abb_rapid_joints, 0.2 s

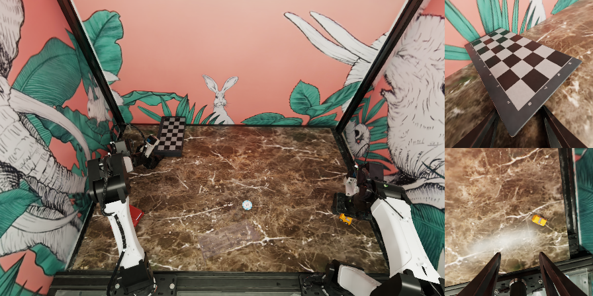R joints -15 63 53 -65 0 -1, 209 -360 141, 26 -7 -96, -25 -97 1, 60. L joints 19 134 82 7 45 44, 548 364 16, 70 -50 -51, -64 -76 -13, 63. Camera -124 67 878, 64 -1 -77, 0 -100 2
T_ROB_R: MoveAbsJ [-14.5,63.1,53.4,-65.0,0.1,-1.1], vmax, fine, tool0;
T_ROB_R: g_MoveTo 60.0;
T_ROB_L: MoveAbsJ [18.7,134.1,82.1,7.1,44.5,44.2], vmax, fine, tool0;
T_ROB_L: g_MoveTo 62.7;

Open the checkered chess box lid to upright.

T_ROB_L: MoveAbsJ [17.7,134.5,83.5,13.7,40.0,44.2], vmax, fine, tool0;
T_ROB_L: g_MoveTo 56.7;
